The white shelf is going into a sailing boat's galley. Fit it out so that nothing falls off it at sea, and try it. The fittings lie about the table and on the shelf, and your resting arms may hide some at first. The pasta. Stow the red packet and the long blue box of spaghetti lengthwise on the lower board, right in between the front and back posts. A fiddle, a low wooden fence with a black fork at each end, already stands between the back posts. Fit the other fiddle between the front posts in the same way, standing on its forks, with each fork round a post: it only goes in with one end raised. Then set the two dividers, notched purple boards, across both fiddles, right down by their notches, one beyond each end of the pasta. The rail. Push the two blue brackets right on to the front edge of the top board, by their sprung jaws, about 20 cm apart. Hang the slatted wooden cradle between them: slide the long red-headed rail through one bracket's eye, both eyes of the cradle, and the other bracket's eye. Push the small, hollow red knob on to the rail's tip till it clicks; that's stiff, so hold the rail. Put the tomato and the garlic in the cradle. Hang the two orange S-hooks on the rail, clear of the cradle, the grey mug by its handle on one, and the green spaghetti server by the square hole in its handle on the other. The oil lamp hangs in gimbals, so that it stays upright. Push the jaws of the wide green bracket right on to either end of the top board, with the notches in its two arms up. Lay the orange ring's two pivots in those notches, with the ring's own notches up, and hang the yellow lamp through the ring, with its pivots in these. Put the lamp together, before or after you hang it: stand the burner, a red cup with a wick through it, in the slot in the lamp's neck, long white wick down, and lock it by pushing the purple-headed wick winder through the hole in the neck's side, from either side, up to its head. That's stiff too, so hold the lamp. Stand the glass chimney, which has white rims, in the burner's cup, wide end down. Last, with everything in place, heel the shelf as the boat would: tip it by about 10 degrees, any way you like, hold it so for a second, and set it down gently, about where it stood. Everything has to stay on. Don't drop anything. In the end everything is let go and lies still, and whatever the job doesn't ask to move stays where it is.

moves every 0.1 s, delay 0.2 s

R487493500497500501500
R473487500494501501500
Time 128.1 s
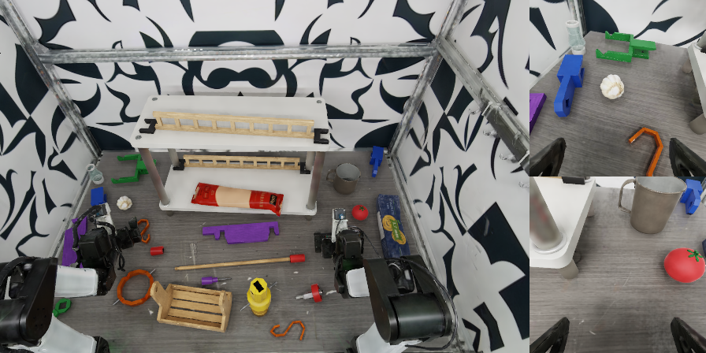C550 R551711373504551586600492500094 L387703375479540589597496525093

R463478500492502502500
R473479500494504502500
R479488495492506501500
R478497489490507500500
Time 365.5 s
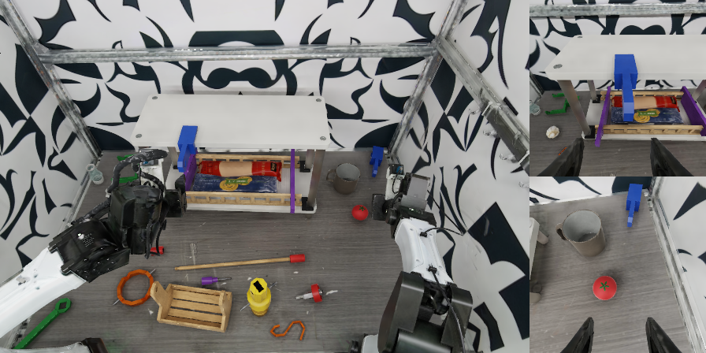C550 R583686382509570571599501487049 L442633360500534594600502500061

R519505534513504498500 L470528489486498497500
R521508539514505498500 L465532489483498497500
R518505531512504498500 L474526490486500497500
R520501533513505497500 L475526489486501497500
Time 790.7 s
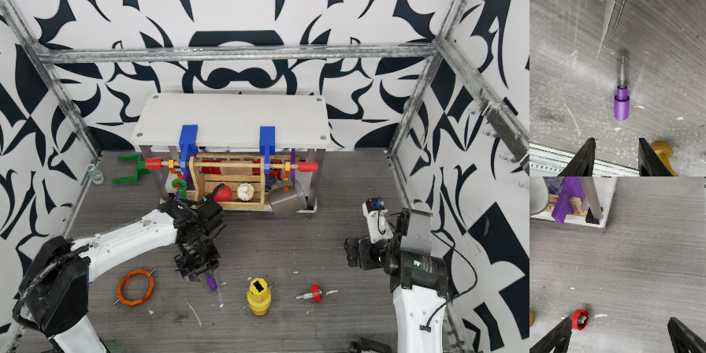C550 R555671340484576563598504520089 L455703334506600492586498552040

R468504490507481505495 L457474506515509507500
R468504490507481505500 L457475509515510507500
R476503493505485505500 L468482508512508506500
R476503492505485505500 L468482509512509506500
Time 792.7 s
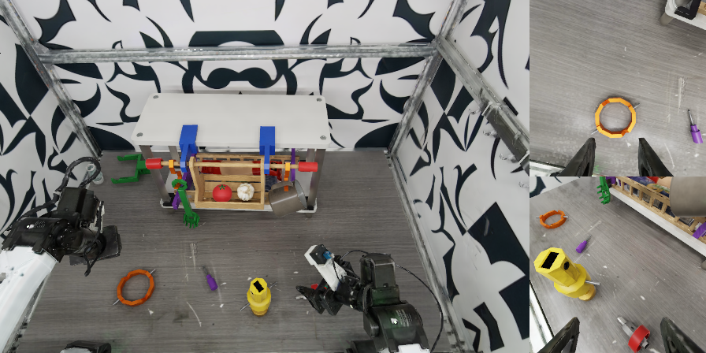C550 R520680323432555549560503580075 L399676341493592539597497526040

R478498491505488506500 L477474521517514506500
R477501489505487506500 L473472521517513506500
R481501491504490505500 L476471521517513507500
R486499495503493505500 L487473521516512506500
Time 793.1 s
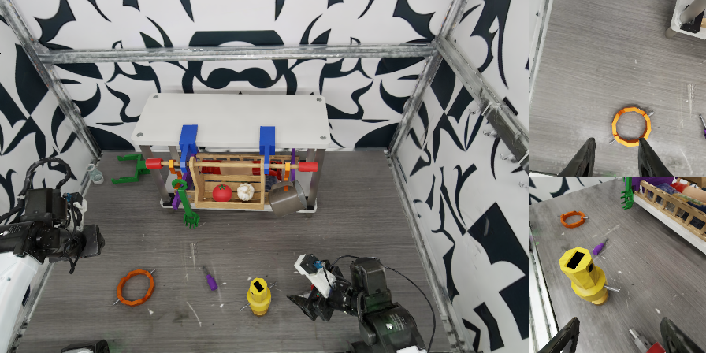C550 R514681319425551542550502587075 L390673342492589545598498520040

R486498495503493505495 L494475520514510505500
R486499495503493504495 L498476519513508505500
R485500493503492504500 L498477518512506505500
R487500494503493504500 L497477517512504504500
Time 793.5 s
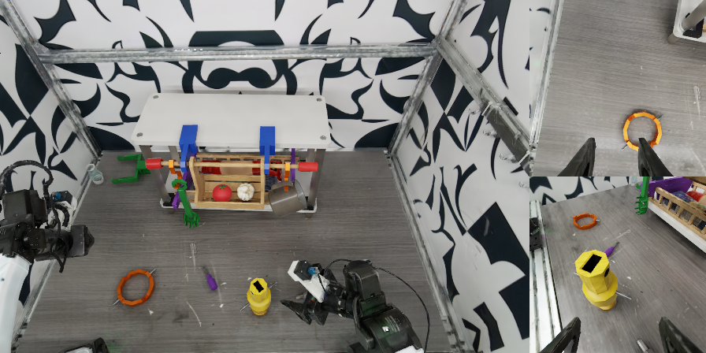C550 R510682317421548538543501590071 L387672343495587548599498513040

R489500497503495504500 L497477517512503504500
R490500497503495503500 L496478517512502504500
R490499497503495503500 L496478517512502504500
R490499497502495503500 L496478517512502504500
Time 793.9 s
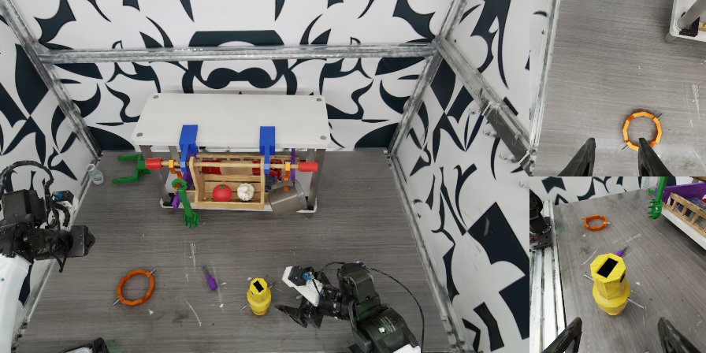C550 R507683315417545533537499593071 L387672343496587549599499511040

R493500498501497503500 L497478516511502504500
R495501499 L497478516511502504500
R497501500 L496478516511502504500
R498500500 L496478516511502504500
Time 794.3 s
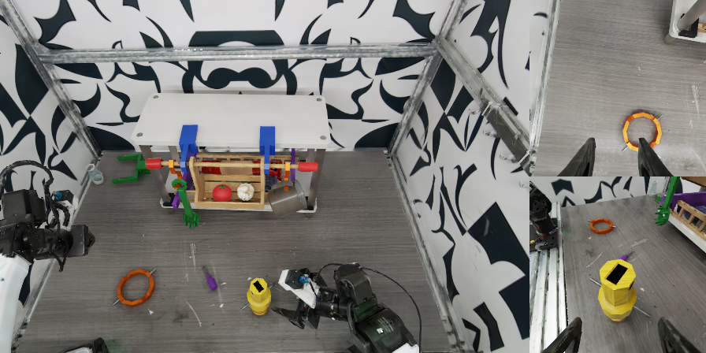C550 R505682315415543531534498594071 L387672343496587549599498511040

R498500500 L497479515511502504500
R498500500 L497479515511502504500
R498500500 L497479515511502504500
R498500500 L497479515511502504500
R498501500 L496479515511502504500
R498501500 L497480514510502504500
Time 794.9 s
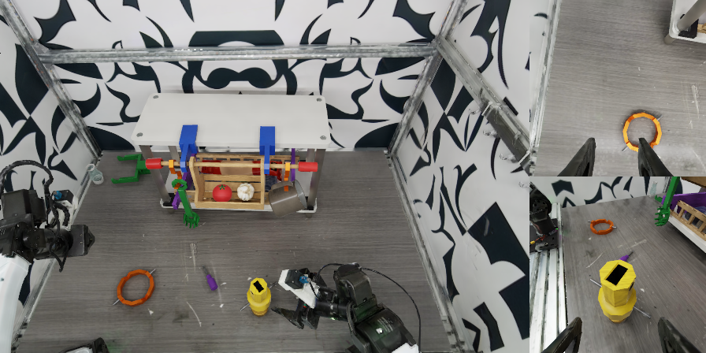C550 R505682315415543531534498594071 L387671343496587550599499511040

R498501500 L498485511508502503500
R498501499 L498490508506501502500
R498501499 L499491507505501502500
R499501499 L499491507505501502500
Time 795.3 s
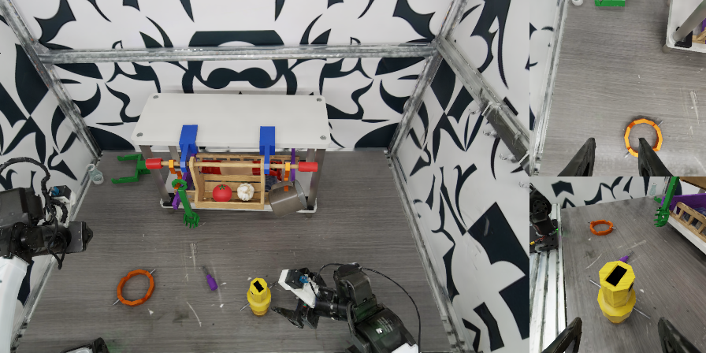C550 R505682315415542532534498594071 L387669345494584554599500510040

R499501499 L499492507505501502500
R499501499 L499492507504501502500
R499502499 L499492507504501502500
R499501499 L499492506504501501500
R499502499 L498492506504501501500
L499492507504501502500
R499502499 L499492506504501502500
L498492506504500502500
L498492506504500502500
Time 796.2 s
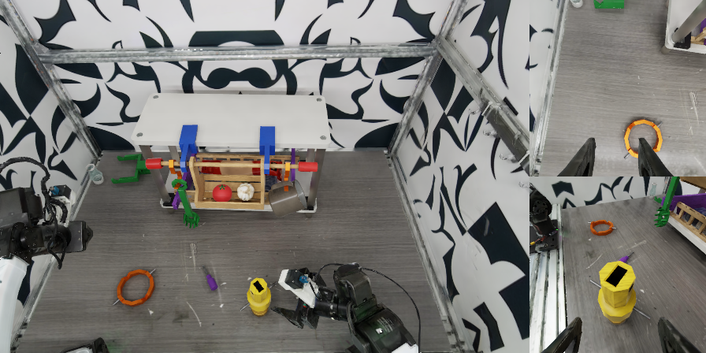C550 R505682315415543531534498594070 L387668345495584554600500510040

L498492506504500502500
L498493506504500502500
L498493506504500502500
L498493506504500501500
L498493505503500501500
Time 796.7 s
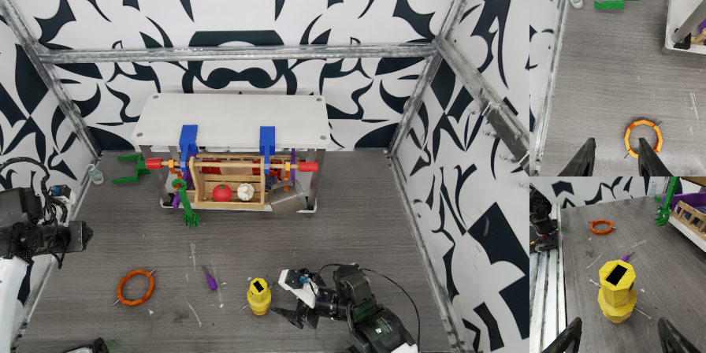C550 R505682315415542531534498594070 L387668346495583555600500510040

L499493505503500501500
L499494505503500501500
L499495504503500501500
L499496504
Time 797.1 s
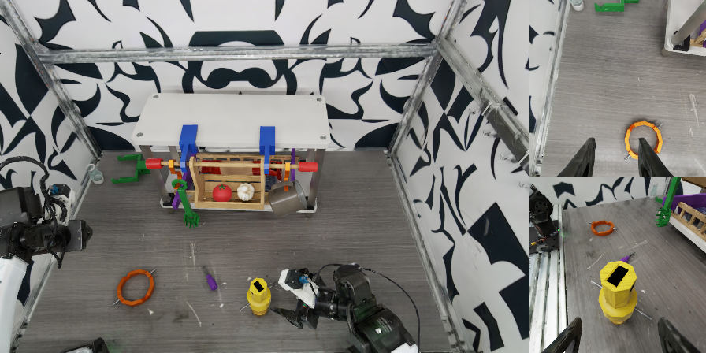C550 R504682315415542531533498594070 L387668346494583556600500510040

L499496504
R501503503500502498500 L499496504
R503506507500504496500 L499496504
R497509509500504496500 L499496504
R492511512501505496500 L499497503
R487510512502504498500 L500498502
R486507515503505499500
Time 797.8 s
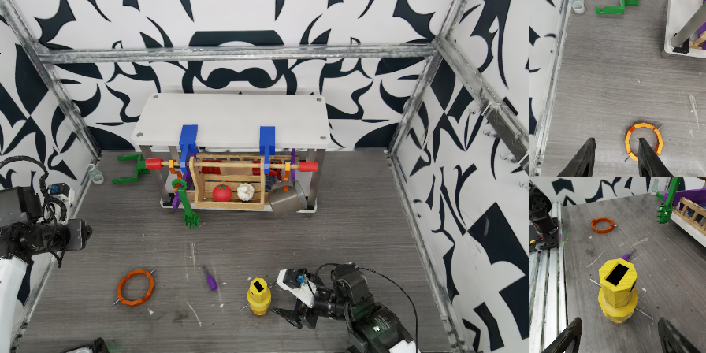C550 R503685315416545529532500595070 L386667347494582557600501510040

R485504517504506501500
R485501517505506501500
R490498516505506502500
R491495516506506502500
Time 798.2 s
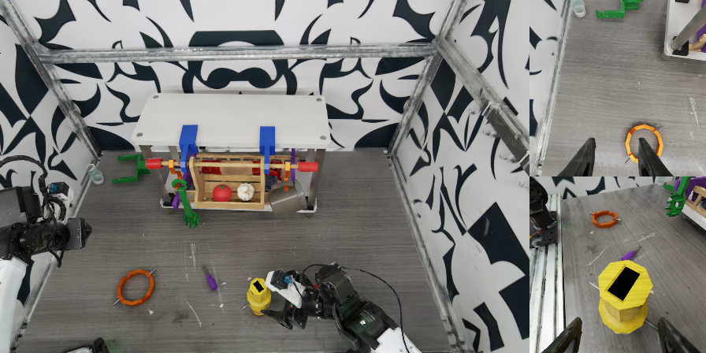C550 R497690316416548527531501595070 L386666347494581558600501510040

R492495515506506502500
R491497512505504501500
R494498511504505501500
R495493507504502503500
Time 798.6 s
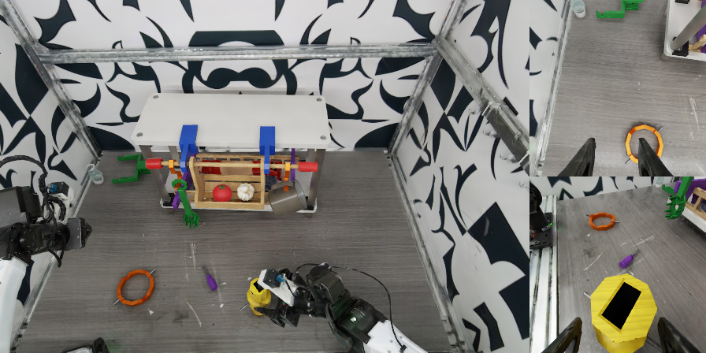C550 R494691317416547529532500595070 L386666347494581558600501510040

R496488502503500505500
R498488502503500505500
R498490501503500504500
R499492502503500503500
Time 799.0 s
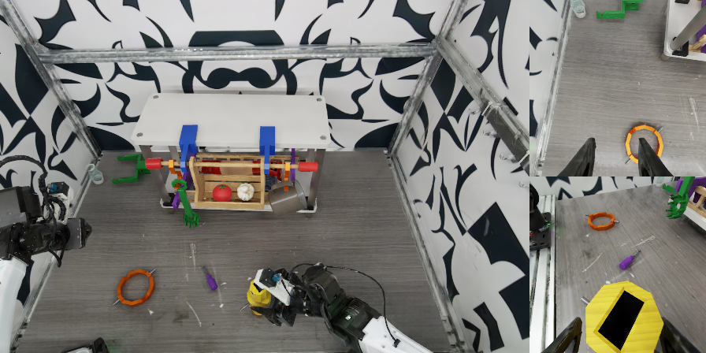C550 R493691318416546529532500595070 L386666347494581558600501510040

R500494502502500502500
R500494502
R500494502
R500494503
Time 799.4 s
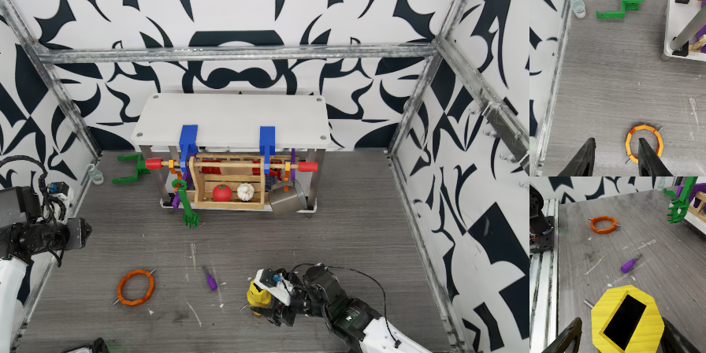C550 R492690317415544528531500595070 L386666347494581558600501510040

R500495503
R500495503503501501500
R500495503503501501500
R500495504503501501500
R501495504503502501500
R501495504503502501500
R501495504502502501500
R501495504502502501500
R501496504
R501495504502502501500
R501495504502502501500
R501495504502502501500
R501495504503502501500
R501495504503502501500
R501496504
R501497504
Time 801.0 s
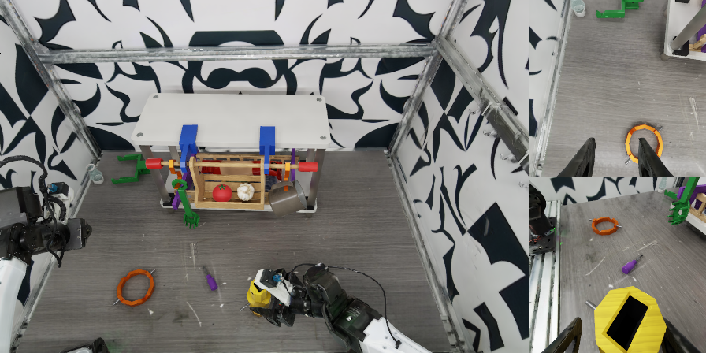C550 R492690317414544528531500595070 L386667347494581558600501510040

R501497504
R501497504
R501497504
R501498504
R501498504
R501498504
R501498504
R501498504
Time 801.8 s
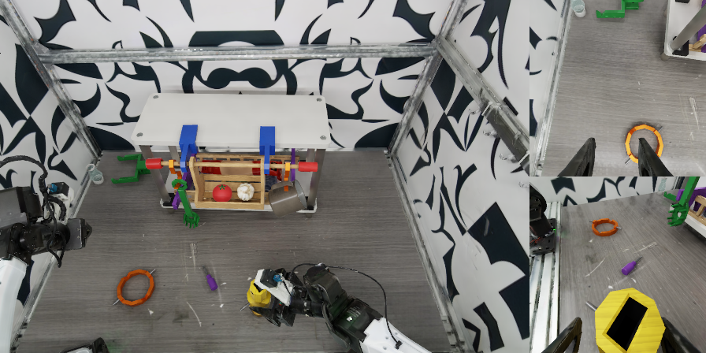C550 R492689317414543528531500595070 L386667347494581558600501510040

R501498503
R501499502
hold
hold
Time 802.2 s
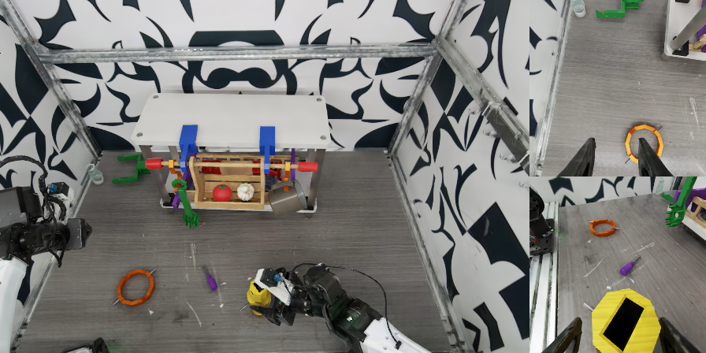C550 R492689318415543530532499595070 L386667347494581558600501510040

hold
hold
R500500500500500500460
R500500500500500500460
R500500500500500500460
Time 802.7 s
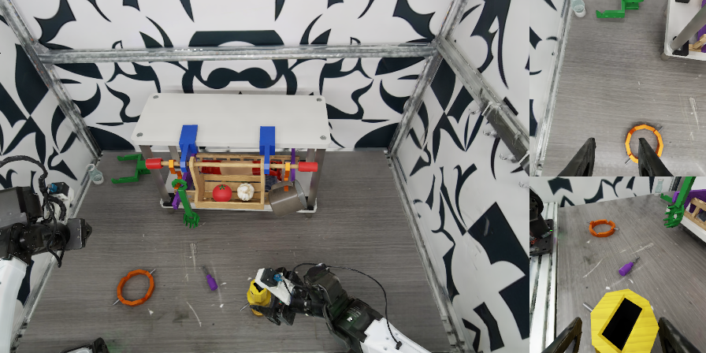C550 R492689318415543530532499595050 L386667347494581558600501510040

R500500500500499499461
R500501500500499499461
R500500499500499499460
hold
